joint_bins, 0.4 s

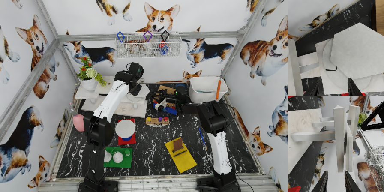R joints 18 133 81 49 -54 -90, 502 1 150, 31 95 -3, 5 2 100, 28. L joints -24 120 126 -65 -16 10, 485 132 234, 57 4 -82, -40 -86 -32, 44. Camera -129 67 884, 65 -1 -76, -3 -100 -1

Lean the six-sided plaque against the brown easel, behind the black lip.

133 133 141 121 133 126 78 128 128 128 128 128 128 122
